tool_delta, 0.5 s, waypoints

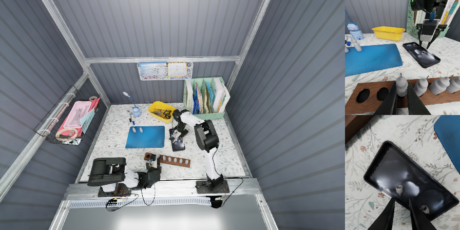R 47 852 469, -7 99 -15, -74 5 67, 27. L -109 839 308, 25 27 93, 97 -4 -25, 19. Camera 892, -1 77 63, 100 1 0

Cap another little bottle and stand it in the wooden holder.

R507497483496502498501 L501500500500501499495
